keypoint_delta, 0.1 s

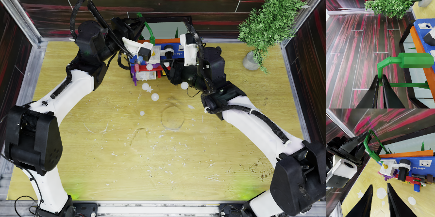R 19 601 435, -67 34 66, 72 53 45, 31. L -61 543 546, 72 -2 69, 0 100 3, 7. Camera 857, 1 91 42, 100 -1 0

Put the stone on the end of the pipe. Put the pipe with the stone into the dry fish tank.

R500500500503502502497498498 L499513501498498501498513503
